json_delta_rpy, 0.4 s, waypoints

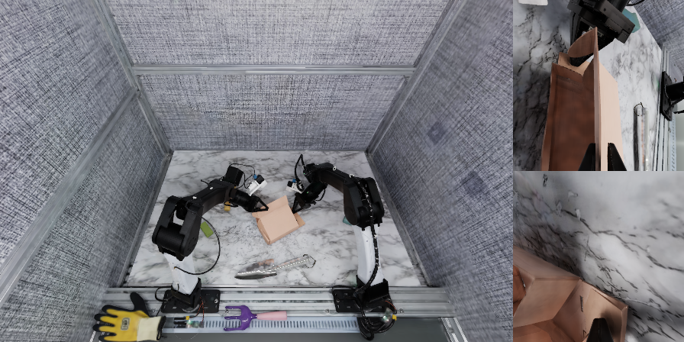R 352 -101 17, -30 54 -78, 38 -69 -62, 0. L 314 36 110, -8 -86 -51, -67 -34 67, 10. Camera -124 72 881, 64 0 -77, 0 -100 0

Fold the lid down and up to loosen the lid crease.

{"right": {"position": {"x": -1.8, "y": -1.9, "z": -6.9}, "rotation": {"roll": -1.3, "pitch": 0.9, "yaw": 0.1}}, "left": {"position": {"x": -18.1, "y": -7.3, "z": 22.0}, "rotation": {"roll": 9.7, "pitch": -13.0, "yaw": 0.3}, "grip": 0.05}}
